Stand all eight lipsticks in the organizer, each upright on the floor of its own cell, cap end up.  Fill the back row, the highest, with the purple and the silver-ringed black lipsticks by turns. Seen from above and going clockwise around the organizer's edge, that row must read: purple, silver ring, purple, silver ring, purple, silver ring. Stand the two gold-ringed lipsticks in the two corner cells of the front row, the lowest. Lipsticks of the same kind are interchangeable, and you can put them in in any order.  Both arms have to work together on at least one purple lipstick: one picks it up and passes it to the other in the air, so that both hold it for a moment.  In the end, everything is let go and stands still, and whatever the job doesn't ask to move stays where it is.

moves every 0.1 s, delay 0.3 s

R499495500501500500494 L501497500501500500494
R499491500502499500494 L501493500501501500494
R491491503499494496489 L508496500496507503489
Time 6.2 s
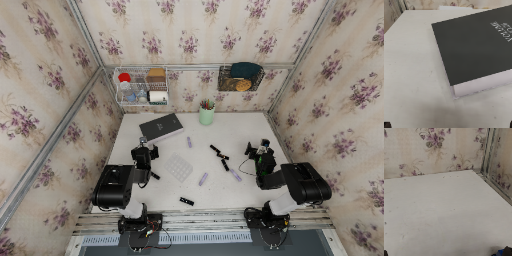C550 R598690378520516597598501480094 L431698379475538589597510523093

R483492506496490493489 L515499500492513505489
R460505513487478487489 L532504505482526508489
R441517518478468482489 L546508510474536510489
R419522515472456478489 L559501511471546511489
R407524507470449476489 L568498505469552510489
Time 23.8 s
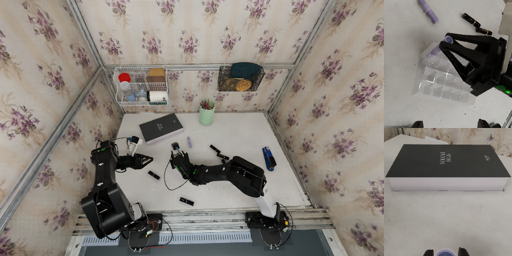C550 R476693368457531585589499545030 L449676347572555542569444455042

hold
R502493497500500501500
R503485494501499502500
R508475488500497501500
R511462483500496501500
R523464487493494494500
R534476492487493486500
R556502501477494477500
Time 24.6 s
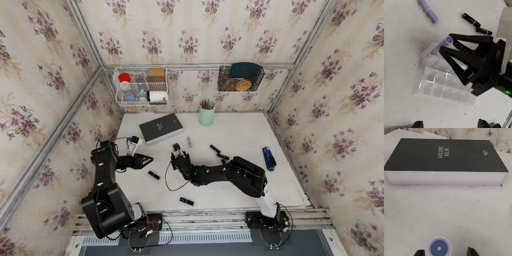C550 R479693367458534584589498546036 L449676347572555542569444455042

R577525509469497469500
R591538502461499467500
R595537489457499469500
R593528469453500474500
R592521455450502477500
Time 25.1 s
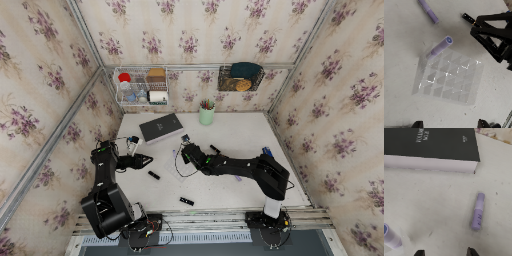C550 R497689371465556575587491548036 L449676347572555542569444455042

R590510444448505482500
R590501436447509485500
R575491447457511491500
R560483461468511496500
R535483475480507500500
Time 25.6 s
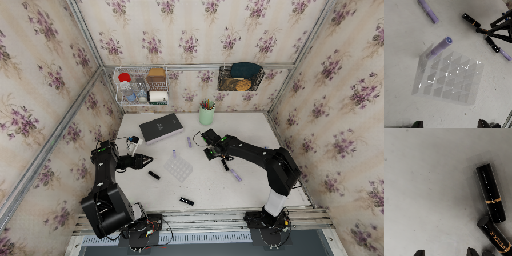C550 R533700366493594533589491544036 L449676347572555542569444455042

R519485483488504501500
R507488486492501501500
R502489488495499501500
R500489490496499501500
R500490491497499501500
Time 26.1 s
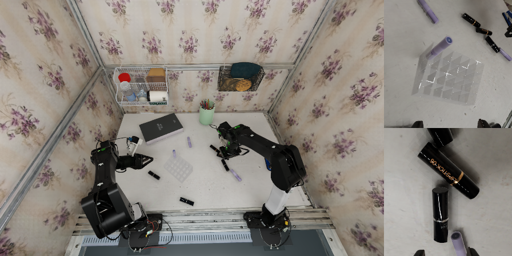C550 R552699360501600504595497532036 L449676347572555542569444455042

R500490492497499501500
R500490492497499501500
R500492493
R501494494
R501496496
